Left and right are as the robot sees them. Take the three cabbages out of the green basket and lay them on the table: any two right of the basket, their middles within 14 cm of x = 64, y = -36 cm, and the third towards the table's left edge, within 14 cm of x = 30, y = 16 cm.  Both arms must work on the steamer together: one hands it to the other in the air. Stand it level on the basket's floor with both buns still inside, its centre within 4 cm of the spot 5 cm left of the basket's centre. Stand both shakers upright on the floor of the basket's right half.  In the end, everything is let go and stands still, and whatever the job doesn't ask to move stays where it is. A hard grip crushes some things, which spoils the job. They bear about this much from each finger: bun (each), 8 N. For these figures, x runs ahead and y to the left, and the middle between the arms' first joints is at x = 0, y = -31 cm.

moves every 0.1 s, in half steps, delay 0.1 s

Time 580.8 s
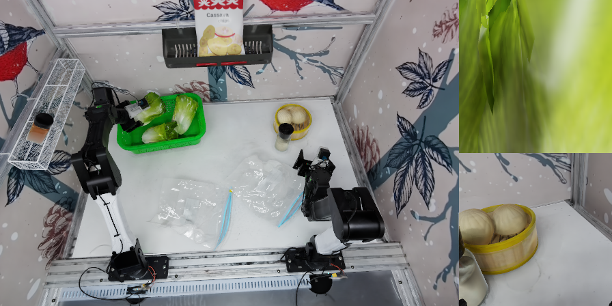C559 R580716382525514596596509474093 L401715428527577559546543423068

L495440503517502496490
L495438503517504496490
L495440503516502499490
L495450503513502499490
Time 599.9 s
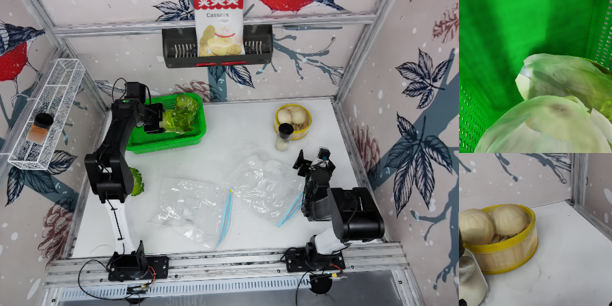C559 R580716382525514596596509474093 L429708417531582548493451587069

L489486505506496501490
L490502504
L494508502
L497508499
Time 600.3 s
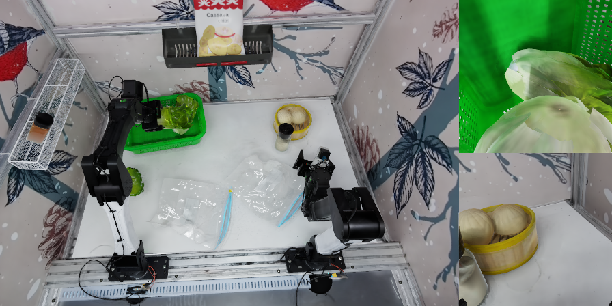C559 R580716382525514596596509474093 L428705417530580551492448585069

L500508500
L502508499
L502506499
L502508499
L502504499
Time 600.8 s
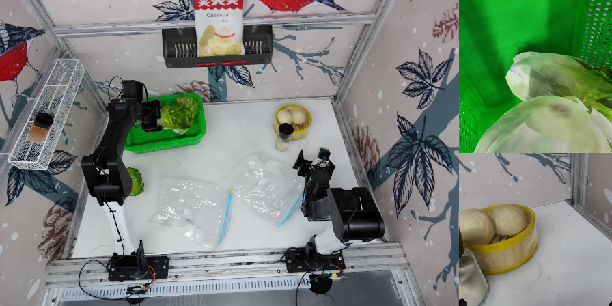C559 R580716382525514596596509474093 L427705417530581551492449585069

L502504499
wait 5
L514498500503502501490
L531492499506504501490
L555482500512506504490
L580464503519510507490
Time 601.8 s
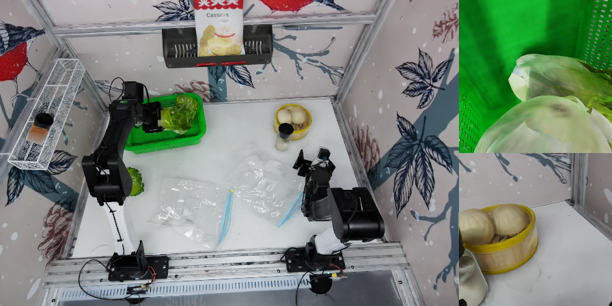C559 R580716382525514596596509474093 L429708417529581550493449586069

L586450504523510507490
L586440512529510505490
L579444516530508507490
L578452519530506507490
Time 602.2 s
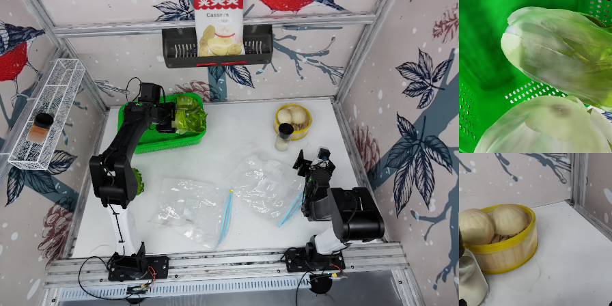C559 R580716382525514596596509474093 L445705417531578554501442582069

L582460524530506507490
L587462525529506505490
L585462529531506504490
L583470533531506504490
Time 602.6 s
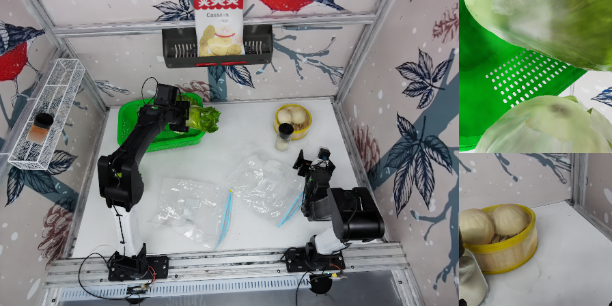C559 R580716382525514596596509474093 L459702419532573561508434575069

L583482537529506505490
L584496539527506504490
L586512542525506505490
L588518545525506505490
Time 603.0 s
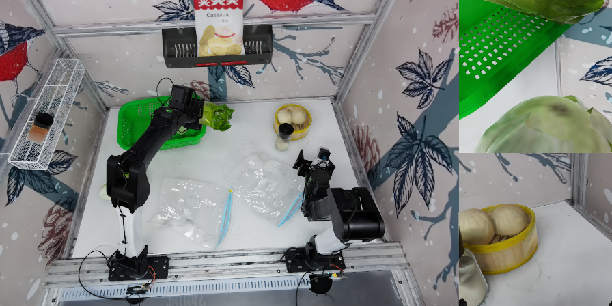C559 R580716382525514596596509474093 L472702421534567566513427567069

L588510548527508504490
L586502549530508502490
L586500552533508503490
L584504550533508503490
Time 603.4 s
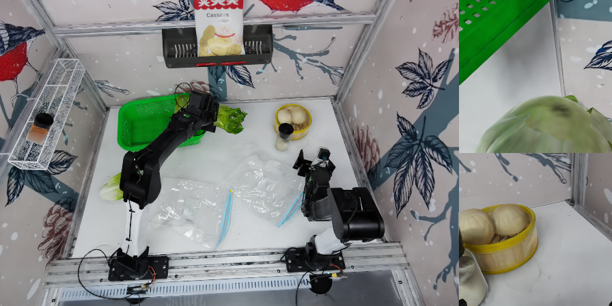C559 R580716382525514596596509474093 L485707425536562570517422560069

L586512552530508502490
L584516550529508501490
L584516550529508501490
L578522552528508499490
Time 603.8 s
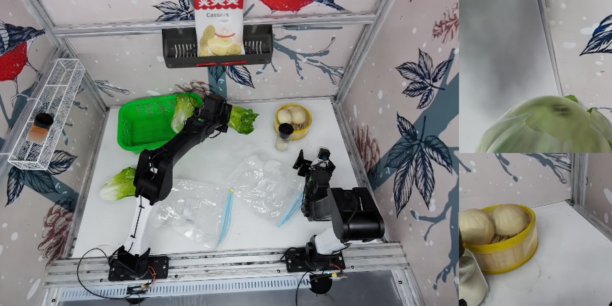C559 R580716382525514596596509474093 L498713430538556573521417552069

L578524555528510499490
L572526554525508498490
L549512540521506499490
L538514533518504498490
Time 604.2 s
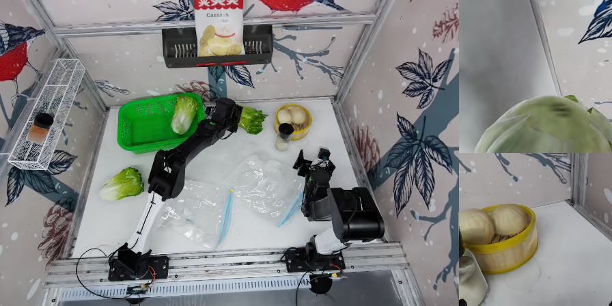C559 R580716382525514596596509474093 L508721437542551575523414545069

L531514530515504498490
L533510533517504496490
L530518528515504498490
L525516517511504498490
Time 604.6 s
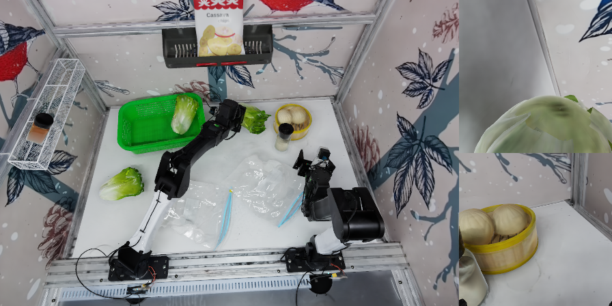C559 R580716382525514596596509474093 L511724440543548577523412542069

L522512512511504498490
L521506510511504498490
L521502510512504497490
L521506510512504497490
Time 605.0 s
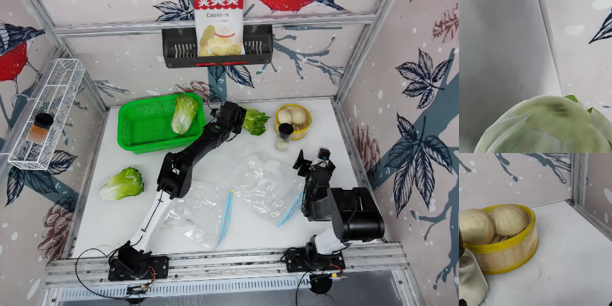C559 R580716382525514596596509474093 L511728441543548577523412542069

L520510509511504498490
L519512507509504499490
L518514505509504499490
L518510505509504499490
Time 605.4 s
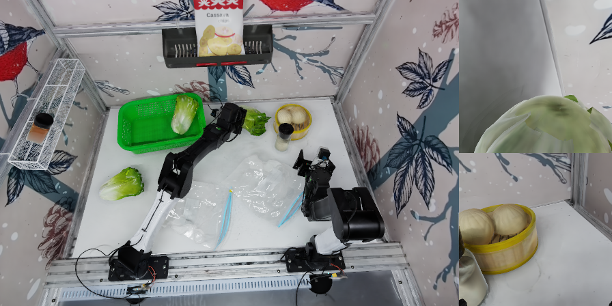C559 R580716382525514596596509474093 L511729441543547577523412541069

L518504505509504499490
L517506504506504498490
L515508502506504498490
L515508502506504498525
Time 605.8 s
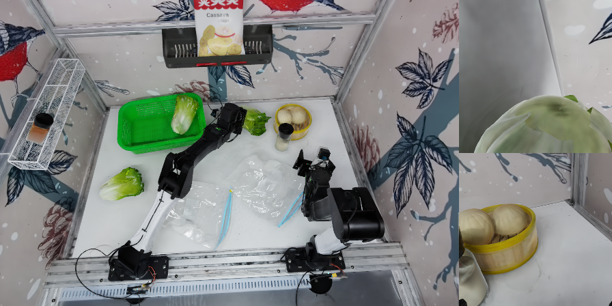C559 R580716382525514596596509474093 L512729442544546577522411540069

L515506502506504498525
L513508501504504500522
L510510501
L506506498
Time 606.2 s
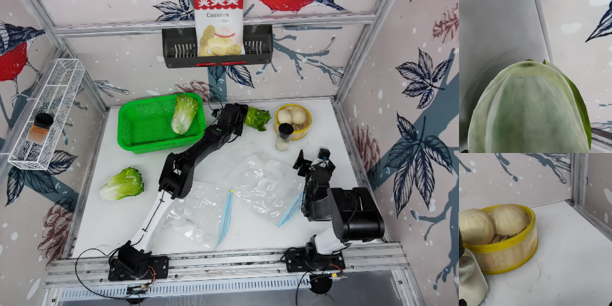C559 R580716382525514596596509474093 L513730442545543578522410538092

hold
hold
hold
hold
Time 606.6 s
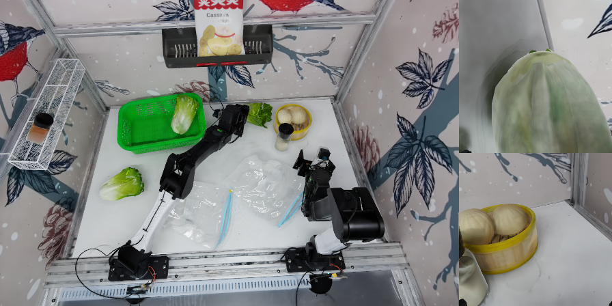C559 R580716382525514596596509474093 L514730442545543578522410537092

hold
hold
R500498504496500505495 L493494493
R501496509493502507495 L489488486
R501490523484504515488 L478472469
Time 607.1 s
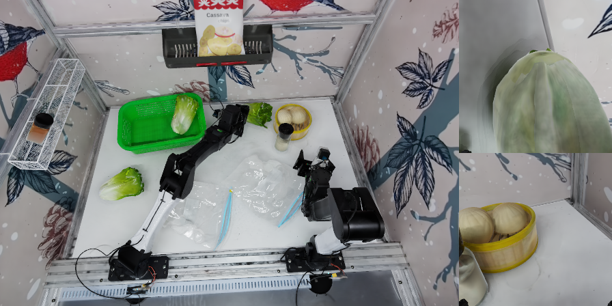C559 R580717382525517595596509474089 L513732441545544578523410538092

R501482535477504524490 L471444455
R503488541469508529484 L458424449504502507500
R502506537459508533489 L451404453512506511500
R502530518460506526494 L464404473515506509500
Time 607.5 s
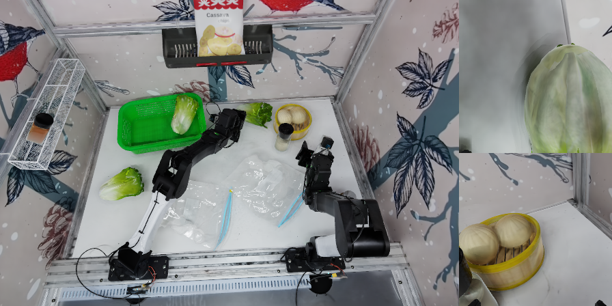C559 R580709390525524594594518471070 L508730433544550575528413541092

R502538511458508527489 L459396481520510513500
R502532511458510527489 L446402482520514520500
R502514515466510524494 L438424481516514525500
R504508521468512525488 L427422483518514529500
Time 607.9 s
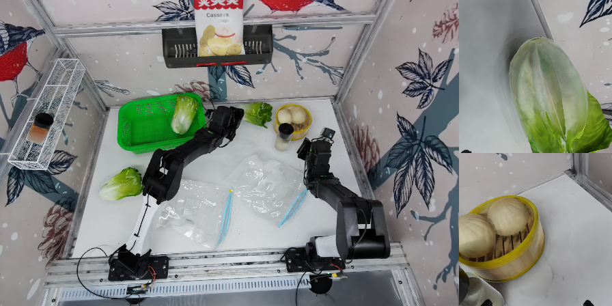C559 R580711393524540588591522465059 L505720429545548575536413533092

R504522517464512525488 L424422477518518531500
R505528511465512523494 L433438474514516529500
R504522514463514524489 L428440473515518531500
R504520514463516524489 L422444471514520534500
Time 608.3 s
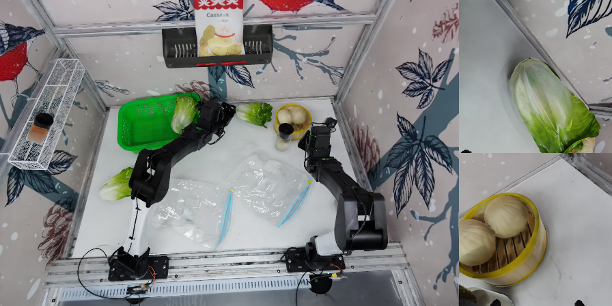C559 R580710398524554581586526457046 L495711428544548576550417523092

R504518514466514522494 L427456471511520531500
R504520510466516522491 L419458474513520532500
R503524508464518521491 L413464472516522532500
R503522508465518520495 L421474470512522530500
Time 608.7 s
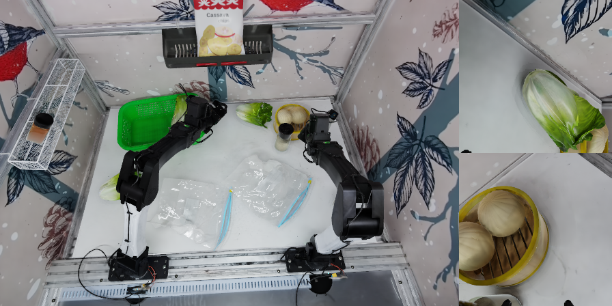C559 R580711403523568570580528447030 L483705425544550575565425512092

R501520509466518517500 L417478475515522531500
R498524504463520517500 L416480476517524530500
R498524504465520515500 L421486472516524528500
R495526503464520514500 L417486477516526528500
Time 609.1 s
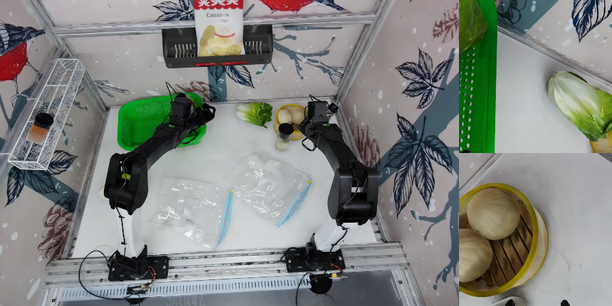C559 R580711409523578559573526437030 L469706423544553573576435501092

R496530500461522513500 L416486480518528529500
R497528499463522512500 L423490480519528526500
R493530497462522510500 L422500479519528526500
R490532492460524509500 L424504482520530528500
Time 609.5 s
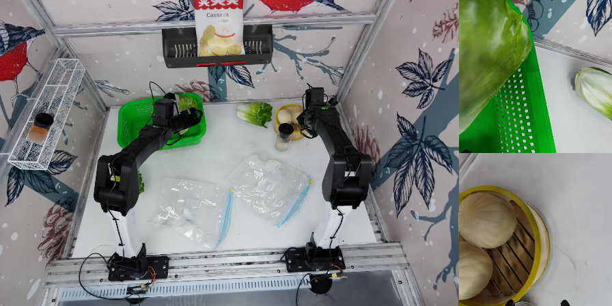C559 R580712413523585548566523428030 L458707422545554571583445490092

R488530493462522508500 L434498485521530525500
R487532491461522506500 L434500493525532524500
R490534485457522504500 L437508498524534523500
R494530483461522501500 L444518498521532522500
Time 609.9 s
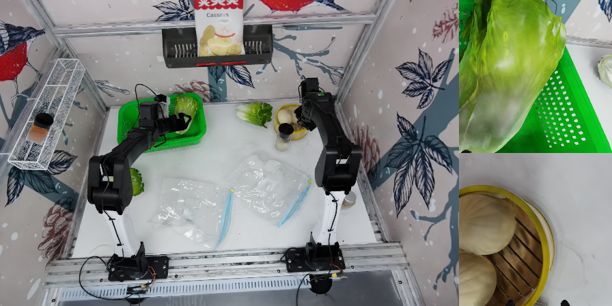C559 R578715418523592533556516419030 L444710422547554570587458474092

R494528473465518501500 L456530502519530519500
R497526462468514499500 L469542503514528515500
R500522460472510497500 L479542504512526511500
R500518467476508496500 L482532505511522510500
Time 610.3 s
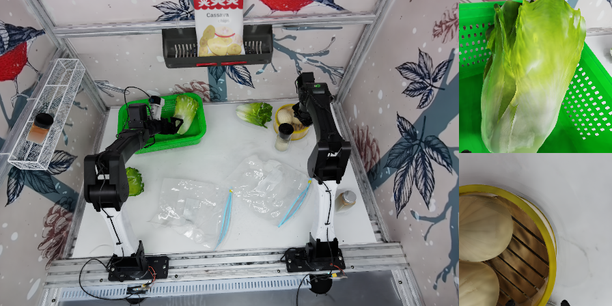C559 R578716419523595523550509414030 L437716422551554567586468461092

R501518471479506497500 L483516506512518507500
R500518474481504496500 L487504509510514505500
R500518474483504496500 L488498510512510504500
R500516474485502495500 L489502509509510504500
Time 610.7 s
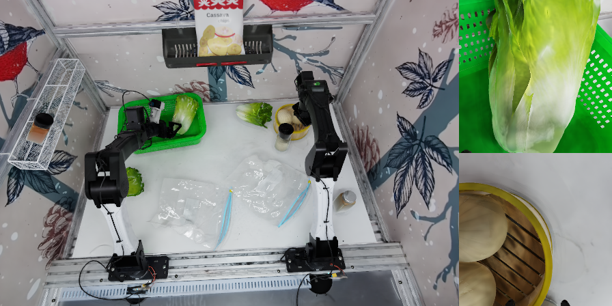C559 R578717419523595520549506413030 L435719423553554565584473454092

R501516476485502495500 L488506508508510502500
R500516478488502496500 L487510509507508503500
R501514483490502495500 L488508508506506501500
R502510489493502497500 L492502505504504500500
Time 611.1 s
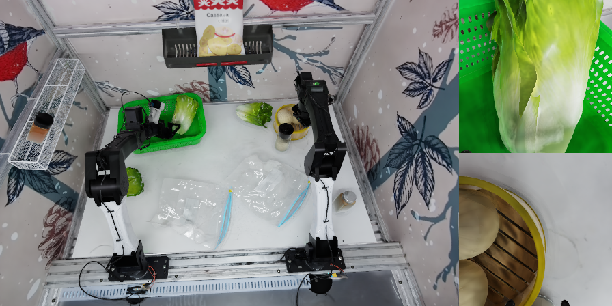C559 R577718416524596516548503412030 L434721424554554565583476450092

R503508493 L495496503
R503506498 L495494503
R503504501 L495494503
L495494503
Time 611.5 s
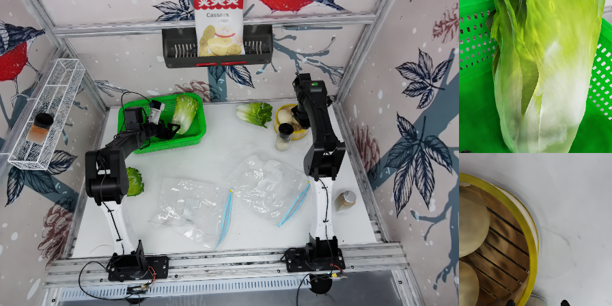C559 R577719415525596513548500412030 L434721424555553565583476449092

L495496503
hold
hold
hold
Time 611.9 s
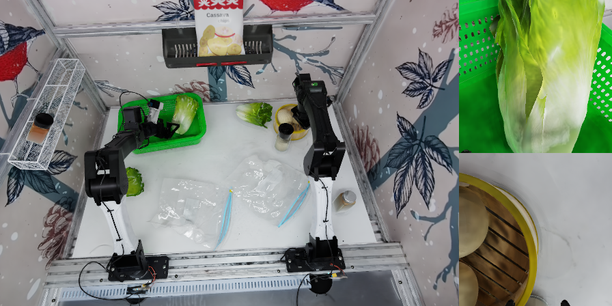C559 R577719415525596513548500412030 L433720425555552565582476449092

hold
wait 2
R501504502 L503506505500500504500
R504510502 L506510513500500507500
R508520505499500498500 L514518529500498514500
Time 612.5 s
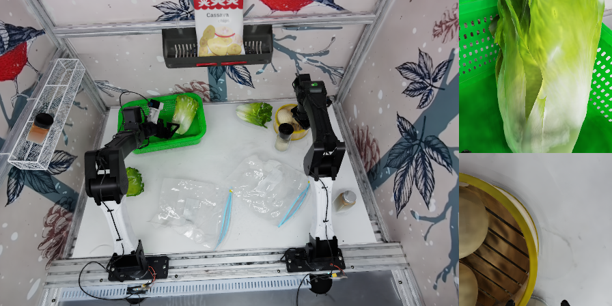C559 R577721415525596512548499412030 L433720425556552565582476448092

R509522511 L520528539497496521500
R510524515502498499500 L533538536494496520500
R514534515 L542544525492496517500
R517532515 L538548518491496513500
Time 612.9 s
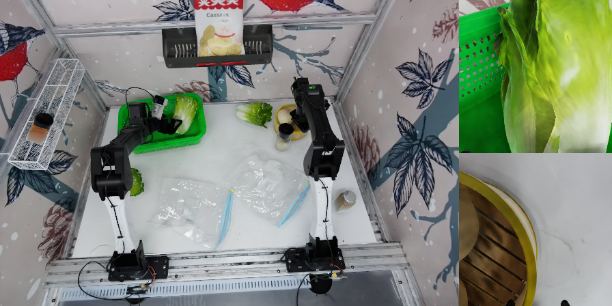C559 R577725416525596511548498412030 L436722432552554567584483448092

R519540511 L529546519491496508500
R515538509 L518538521494496506500
R514532510 L516532521495494503500
R510520512 L514526515495496503500
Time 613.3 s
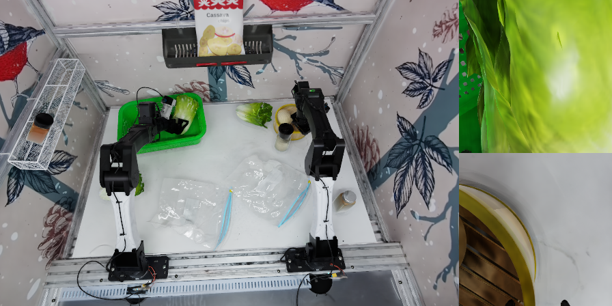C559 R579732417525596510547497412030 L441728436550556566584485448092

R510512512 L514520510495496503500
R508506509 L508516505495496503500
R508504505 L504512500495496503500
R506504501500498500494 L503512498495496503500
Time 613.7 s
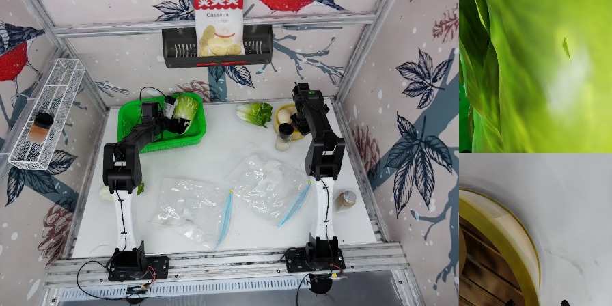C559 R580733418525596512547498412030 L443730438550556566584485448092

R506500501500498500494 L503512498495496503500
R506500501500498500490 L502512496494496502500
R504498502500498500493 L502512496494496502500
R502498503500498500490 L501510497494496502460
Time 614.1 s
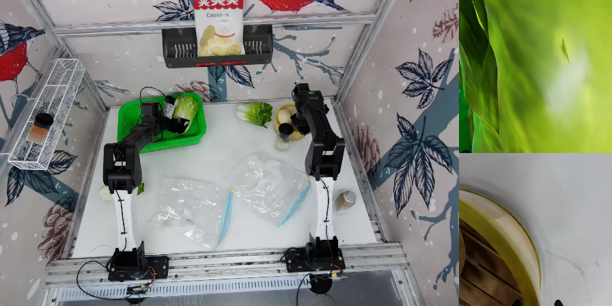C559 R580733418525596512548498412018 L443730438550557566585486449092

R500498504500500500493 L501510497497498502460
R500498504500500500494 L495502496497496502460
R500498504 L488496493498498501460
R501500502498500501489 L482478487498498501460
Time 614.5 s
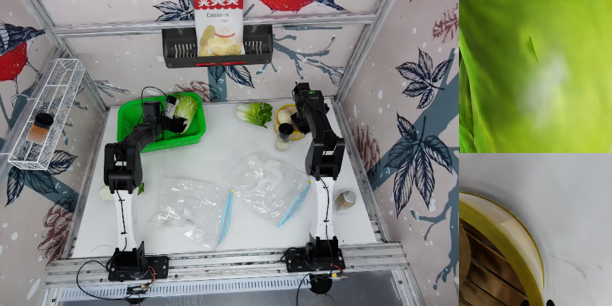C559 R580733419525596513548499412010 L444730438549557566585485449073

R498500501498500501490 L475458480498500501460
R498494501498500501492 L473438472497498499490
R498486501500500500492 L465416468497494499490
R505466497501500502492 L481404474503484498490
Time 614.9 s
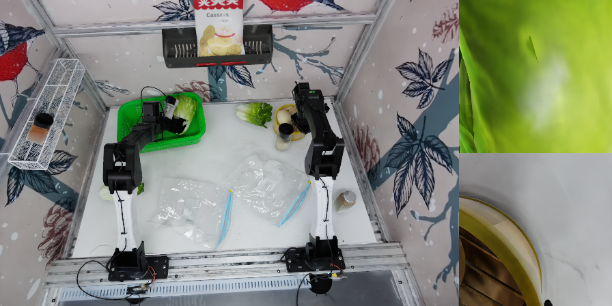C559 R580733419525596511548497412008 L441730436548561563586483451073

R512448492503498501492 L502394485510476496490
R534426486504492500492 L527388487512466492490
R552412481507488500492 L545384488511458491490
R565398472510484501492 L558372487514454489490
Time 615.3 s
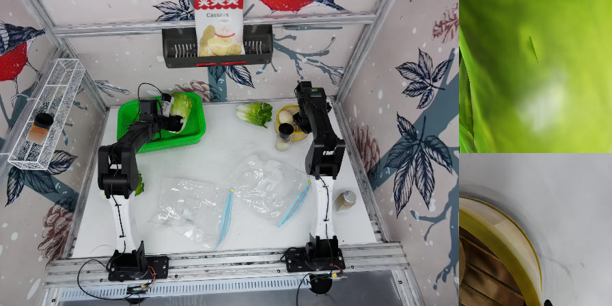C559 R584731416526596507550493414008 L442722433538563568592482465073

R569374467515480502492 L556358488516452488490
R553368471520478501492 L530374491516460488490
R529378482521478503492 L507398493513470491490
R510402489518478503492 L493422497512478492490
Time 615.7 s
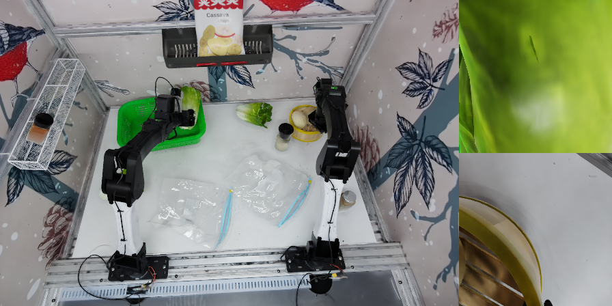C559 R596721410526596508554493416008 L453712431529561574596480478073

R500428493515480505492 L487432501511482495490
R494438494512484504492 L494426502513488494490
R492440495515486505492 L497422502516492495490
R496434498517490504492 L502420503518496495490
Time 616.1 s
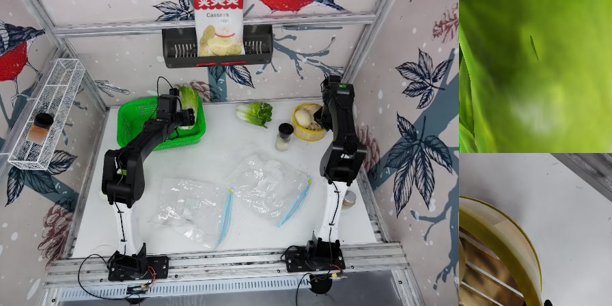C559 R598717408524596510561493421008 L451712431523563574597479488073

R502430499518492503492 L505418504518498495490
R503426501520492501492 L505418504518500495490
R502426499519492504492 L505418504518500495490
R498426501519494504492 L503418505518500495490
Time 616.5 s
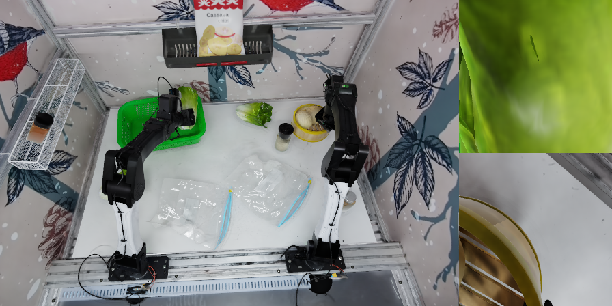C559 R600715407524597510564492423008 L451712431522563575597479489072

R495430503519496504492 L502420503518500495490
R492434505521496503492 L502424503518502495490
R489436509521498503492 L502438503515502498490
R489438509521498503492 L503464505511502498490
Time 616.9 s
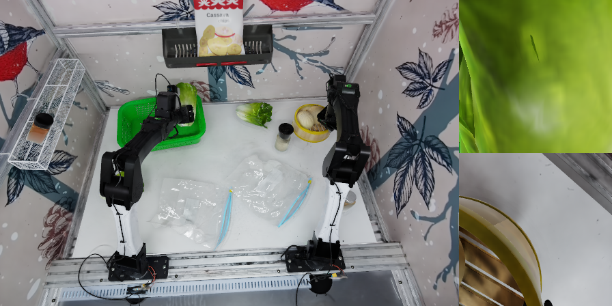C559 R600714406523597510565492424008 L451703430523558578597478488072

R489438509521498503492 L503492505
R492442510520498501492 L504512502
R494456509517498501492 L503518501
R496478509510500501492 L500518500
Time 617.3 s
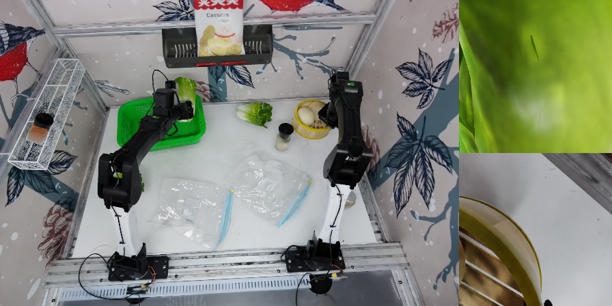C559 R599706406522596518565499424008 L451700431523555580597478487072

R498502508 L500518500
R499518506 L500520500
R500518504 L502520499
R500518504 L501520497
